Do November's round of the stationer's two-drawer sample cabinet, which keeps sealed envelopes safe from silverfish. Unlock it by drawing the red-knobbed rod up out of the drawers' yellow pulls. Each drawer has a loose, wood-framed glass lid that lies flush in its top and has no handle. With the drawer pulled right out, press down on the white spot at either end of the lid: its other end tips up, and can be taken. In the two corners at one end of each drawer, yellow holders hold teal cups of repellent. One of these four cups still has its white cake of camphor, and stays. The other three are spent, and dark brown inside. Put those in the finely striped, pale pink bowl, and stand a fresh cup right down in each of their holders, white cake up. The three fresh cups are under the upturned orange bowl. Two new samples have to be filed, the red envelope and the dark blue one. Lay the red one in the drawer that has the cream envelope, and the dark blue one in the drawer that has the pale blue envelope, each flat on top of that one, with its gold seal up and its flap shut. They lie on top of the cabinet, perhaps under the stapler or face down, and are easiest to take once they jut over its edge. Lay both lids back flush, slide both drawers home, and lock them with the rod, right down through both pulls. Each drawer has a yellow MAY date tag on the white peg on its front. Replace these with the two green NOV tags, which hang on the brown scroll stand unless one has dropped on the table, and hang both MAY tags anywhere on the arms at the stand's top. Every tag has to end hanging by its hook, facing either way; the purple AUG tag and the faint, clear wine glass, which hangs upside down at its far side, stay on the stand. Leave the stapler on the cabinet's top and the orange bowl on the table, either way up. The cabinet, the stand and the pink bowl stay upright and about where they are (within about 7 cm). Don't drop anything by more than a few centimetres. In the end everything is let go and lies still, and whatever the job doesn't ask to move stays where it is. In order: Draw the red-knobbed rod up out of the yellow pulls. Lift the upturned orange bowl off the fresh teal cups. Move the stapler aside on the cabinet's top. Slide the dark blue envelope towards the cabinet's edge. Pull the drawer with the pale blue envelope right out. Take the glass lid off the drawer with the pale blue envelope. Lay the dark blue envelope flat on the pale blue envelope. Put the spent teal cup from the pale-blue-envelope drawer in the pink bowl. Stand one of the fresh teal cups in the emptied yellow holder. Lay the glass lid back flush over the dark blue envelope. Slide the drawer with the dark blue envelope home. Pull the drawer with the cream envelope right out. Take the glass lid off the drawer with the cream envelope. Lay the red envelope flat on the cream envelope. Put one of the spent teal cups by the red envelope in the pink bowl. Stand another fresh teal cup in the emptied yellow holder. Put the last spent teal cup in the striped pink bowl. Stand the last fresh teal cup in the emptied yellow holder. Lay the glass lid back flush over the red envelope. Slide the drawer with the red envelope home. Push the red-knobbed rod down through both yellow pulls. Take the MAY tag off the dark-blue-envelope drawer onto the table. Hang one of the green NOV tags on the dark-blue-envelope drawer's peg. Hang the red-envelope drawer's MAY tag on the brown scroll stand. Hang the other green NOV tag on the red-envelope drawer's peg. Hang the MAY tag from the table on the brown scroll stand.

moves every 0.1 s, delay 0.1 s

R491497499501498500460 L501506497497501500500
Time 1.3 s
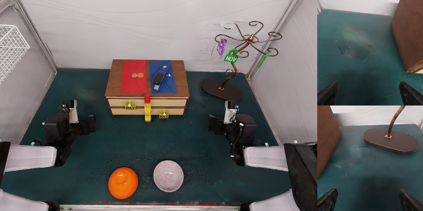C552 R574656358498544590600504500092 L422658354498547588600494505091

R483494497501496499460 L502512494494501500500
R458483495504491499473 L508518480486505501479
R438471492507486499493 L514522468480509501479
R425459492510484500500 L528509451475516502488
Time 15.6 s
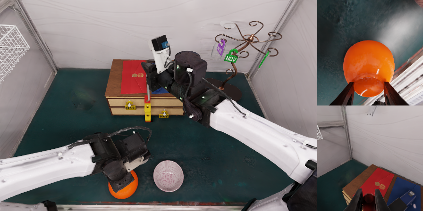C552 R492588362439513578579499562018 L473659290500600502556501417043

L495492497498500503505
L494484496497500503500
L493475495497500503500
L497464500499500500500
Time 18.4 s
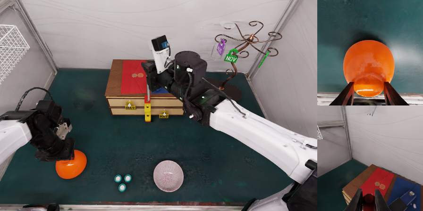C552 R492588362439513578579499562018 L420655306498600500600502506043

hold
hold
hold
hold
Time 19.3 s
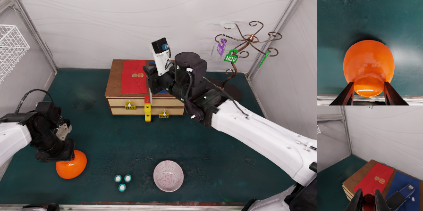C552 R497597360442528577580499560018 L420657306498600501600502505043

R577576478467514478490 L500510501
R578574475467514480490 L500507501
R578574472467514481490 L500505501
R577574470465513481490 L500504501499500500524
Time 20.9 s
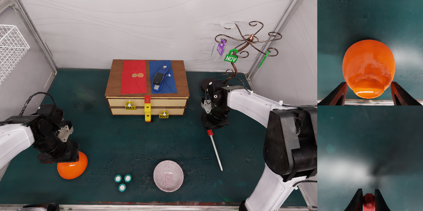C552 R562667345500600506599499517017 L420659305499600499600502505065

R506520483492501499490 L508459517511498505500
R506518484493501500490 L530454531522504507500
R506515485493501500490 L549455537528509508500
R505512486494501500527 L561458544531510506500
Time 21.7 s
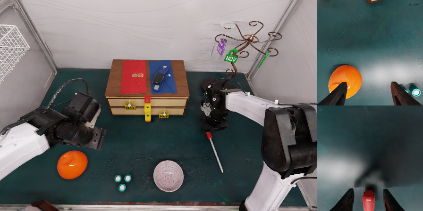C552 R562671344501600504599499516043 L450640324497592540598511483065

R503504489495500500500 L564457569533504493500
R502501492497500500500 L564455570532504491500
R501500495 L565454570531504490500
R500490496 L565454570530505489500
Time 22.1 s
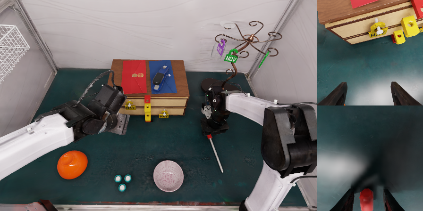C552 R563673342501600501599499516043 L469634341505580560597510479065

R501481495498500499500 L565454569529506488500
R498465503505499499500 L563455568527506487500
R495449516513499499500 L562455566525506487500
R483430532527497500500 L556457559522505488500
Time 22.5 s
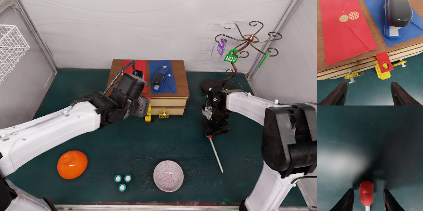C552 R563669340501600499599499516043 L487629360515566573596506474065

R473419542535496501500 L550460551520504489500
R462416548539495502500 L538465536516504490500
R458417555541496503500 L530470525513503492500
R458420558540498504500 L521474515509503493500
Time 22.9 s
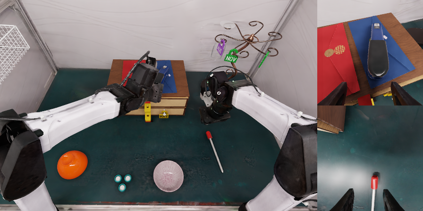C552 R554647351498596529597495522043 L497625372521556580596504473065

R458421558539499506500 L516476510508502494500
R463425552536500507500 L514478506507502495500
R467429546533500508500 L512480505506502495500
R476441535527501507500 L512481505506502496500
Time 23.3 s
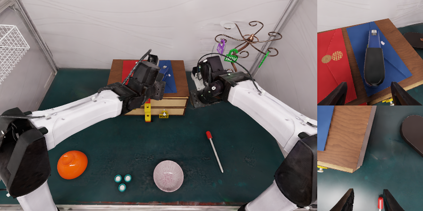C552 R542632364492584554597493525043 L499624373522555581596503472065

R482449527522502506500 L512481505506502496500
R489460520517502505500 L511483504505501496500
R492465515514502504500 L507489502503501497500
R494468513513502504500 L503495501
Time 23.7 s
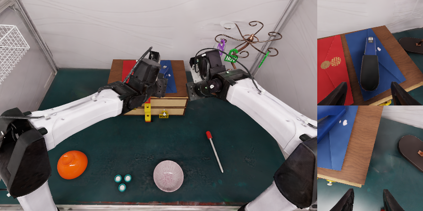C552 R540627368490579561597493525043 L502619374525550583596501471065

R494470512512502504500
R494470511512502504500
R494470511511502503500
R495472509510502503500
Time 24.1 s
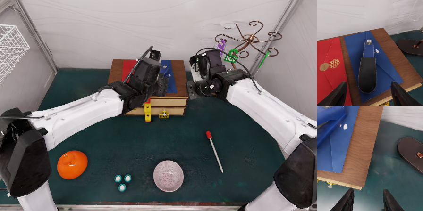C552 R539626369490577564597493524043 L502619375525550583596501470065

R496477506508501503500
R499487503505501502500
R500496501
R500503500
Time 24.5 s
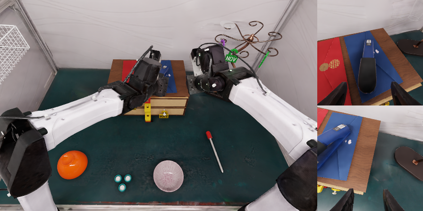C552 R538618371489570570597493522043 L502618375525549583596500470065

R500505499
R500506499
R500505499
R500505499
R500505499
R500505499
R500505499
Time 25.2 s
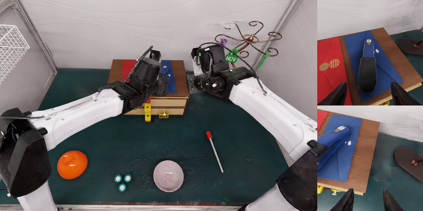C552 R538618371489570570597493522043 L502619374525550583596501470065

R500505499
R500505499 L503505507501500499500
R500505499 L506511514
R500505499 L508524525
R500505499 L509534533
R500505499 L505530531501499499500
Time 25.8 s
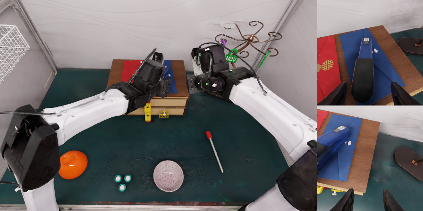C552 R538618371489570570597493522043 L505626379526551582595501470065

R499504499 L502521527
R499504500 L501507519503500499500
R500503500 L500504516503500499500
L498505512
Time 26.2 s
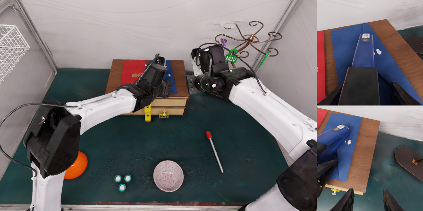C552 R538619371489571569597493522043 L507633385525552582595500470065

L498503508
L497504506
L497504505
L497504505
L497504505
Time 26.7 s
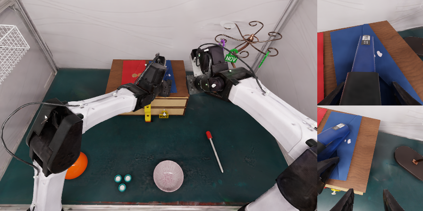C552 R538620371489571569597493522043 L507633386526551582595500470065

L497504504
L497504502
L497504501
L497504500
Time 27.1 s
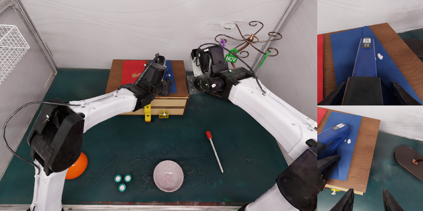C552 R538620371489571569597493522043 L507633387526549583595500470065

L497504500
L497503500
L497504500
L497504500
L497503500
L497503499
L497503499
L498503499
L498503499
L498503499499500501460
L498503499499500501460
L498503499500499501460
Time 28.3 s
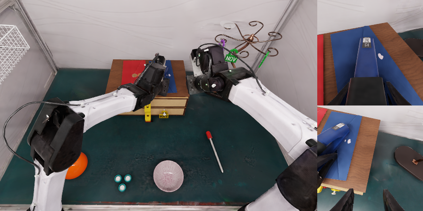C552 R538620371489571569597493522043 L506633388525549583596500471034

L502503497500500500467
L502503497500500500467
L502503497500500500467
L502498497501500500490
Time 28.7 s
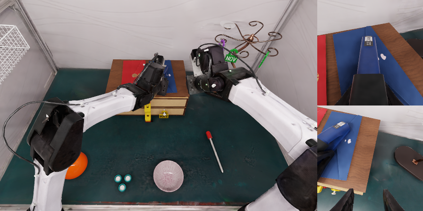C552 R538620371489571569597493522043 L506633388525549583596500471034

L501493498502500500490
L501486497
L500480497501501501490
L501465498
L502449499502502500490
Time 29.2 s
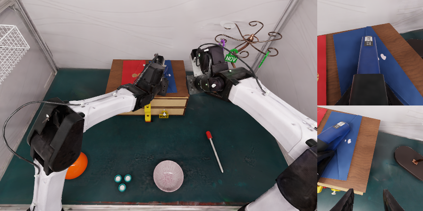C552 R538620371489571569597493522043 L505633388525550583596501471034

L490436490503502499490
L478423482505502497490
L458424468506503496490
L443424458508503494490
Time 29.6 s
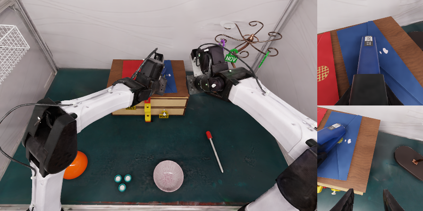C552 R538620371489571569597493522043 L499630382522559578595506469034

L437432454510503492490
L440438456513504490490
L446447457514505490490
L450454458514506490490
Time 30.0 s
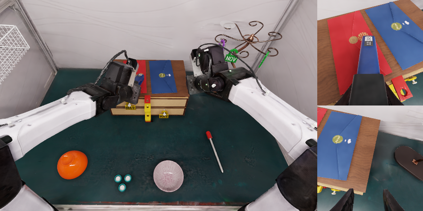C552 R538620371489571569597493522043 L472628364519565574595506470034

R493502503499501499500 L453456460516508490490
R486505507498503499500 L453458460516509490490
R463506518498502499500 L451462460517508491490
R443503527 L451464461517507492490
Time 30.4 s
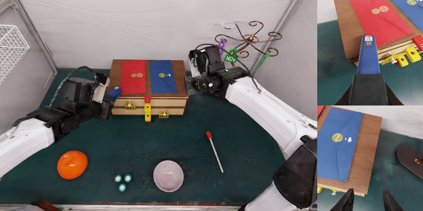C552 R534623373490574567597493522043 L450630347521565573596502470034

R429499534 L458462468517507493490
R426499536502502500500 L464460474518506494490
R437502534502503501500 L480458486518507495490
R449506529503504501500 L491460493518508497490
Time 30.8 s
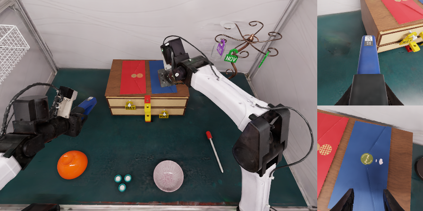C552 R507624386486572568596494526043 L430630335519562576597499476034

R471510518501504500500 L504461501517509498490
R484510510501504499500 L509461505516509498490
R495505503500503499500 L511460508516507498490
R499497502501503499500 L510459509517506499490
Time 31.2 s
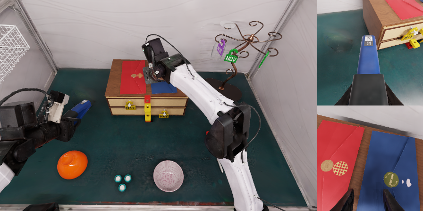C552 R499630391487573567597494525043 L430631333523563575596497473034

R499493502502503500500 L508458510517505499490
R499493501502503500500 L508458510518505499490
R499496500 L507460511517505499490
R499496500 L505466511514503500490
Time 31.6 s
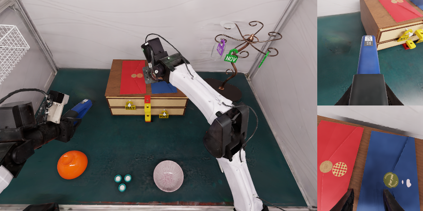C552 R499629391488573568597494524043 L431627333526558577595497470034

R499497501 L502474511511502500490
R499498501 L500481509508501501490
L500487506505500500490
L500493503
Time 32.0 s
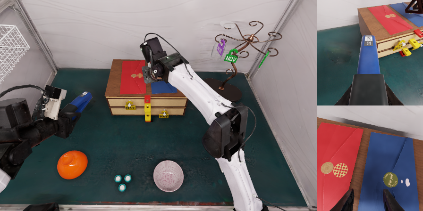C552 R499628392489572569597493522043 L432621335528551582595500468034

L499498501
hold
L499502499
L500502499
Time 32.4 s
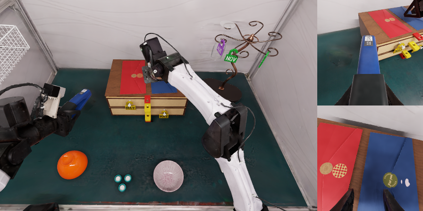C552 R499628392490572569597493522043 L432620336528550582595500468034

L500502499
L499502500
L499502500
L499502500
L499502499
L499502499
R499504501501499501500 L500502499
R499508502 L500502499
R499512502
R500506502503499502500
R499500503504499503500
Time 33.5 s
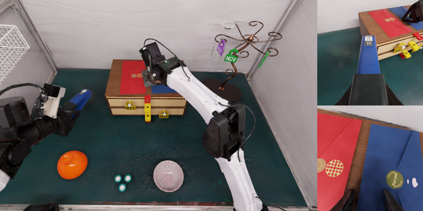C552 R499634392490572568597493522043 L432620335528550582595500468034

R501503500
R501505499
R502508498
R510508496
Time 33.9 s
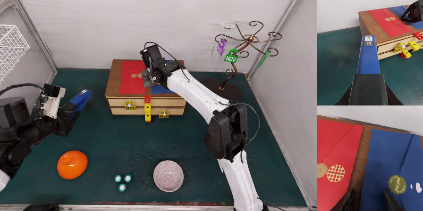C552 R498634393488569571597494522043 L432620335527551582595500468034

R519508494498498498500
R530508492497498498500
R538508489496497497500
R547509490495498496500
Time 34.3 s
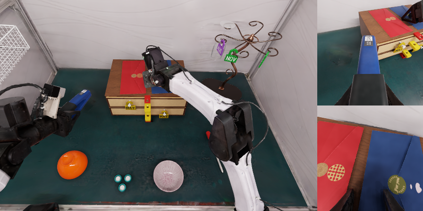C552 R500634392485567573597495524043 L431620335527551582595500469034

R552509492495500496500
R554510493494501496500
R554510492495501496500
R550511492494502496500
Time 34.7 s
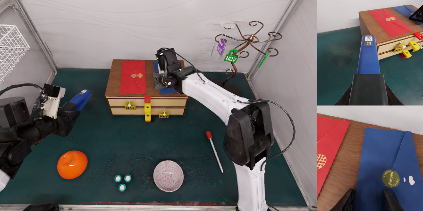C552 R511634391485568572597496525043 L431620335527551582595500469034

R545511492494502496500
R533511493495502496500
R524511492495501496500
R519507490494502496500
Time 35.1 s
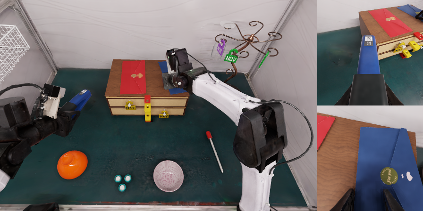C552 R517634391485568572597495524043 L431620335527551582595500469034

R516504488492502495500
R514491492494503496500
R510478497497505498500
R492471498505508502500
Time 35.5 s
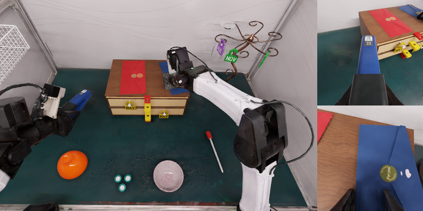C552 R519631390488570570597494523043 L431620335527551582595500469034

R475472496510510506500
R451489481512509509500
R431495471515508512500
R433501470514507513500
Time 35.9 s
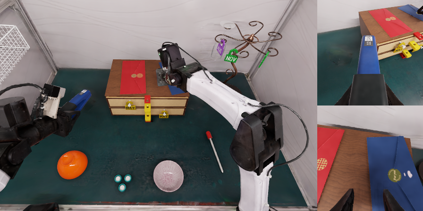C552 R505628385489564576598496517043 L431620335527551582595500469034

R443496475514508514500
R466492490512508513500
R482496498509508510500
R498501504505507506500
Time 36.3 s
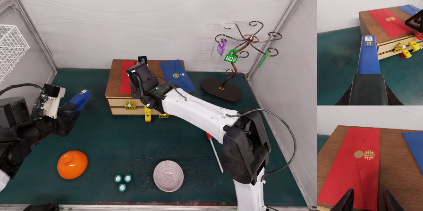C552 R486628376484554582599505516043 L431620335527551582595500469034

R503501504504506504500
R504501503503504502500
R504501502502503501500
R503501502
